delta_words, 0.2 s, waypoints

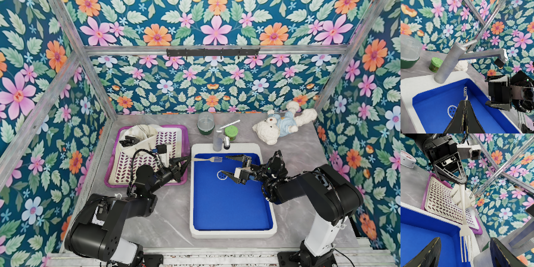R 97 731 428, -96 -2 29, 23 -66 71, 59. L -51 703 437, 78 -2 63, 52 -55 -66, 2. Camera 892, -1 78 63, 100 1 0

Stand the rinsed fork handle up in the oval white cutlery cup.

R right 30 up 6 near 13 tipnear 8 cw 2 tipright 2 open 1 L left 25 up 17 away 3 tipnear 5 ccw 6 tipleft 3 close 2
